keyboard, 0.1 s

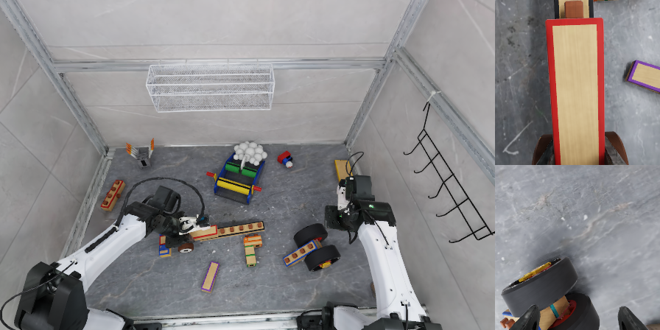R 299 734 351, 6 93 37, 99 -1 -12, 62. L -171 812 329, 42 90 13, 17 6 -98, 31. Camera 912, 2 79 61, 100 -2 0

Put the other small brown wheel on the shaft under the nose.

R> x1 L> f2 x31
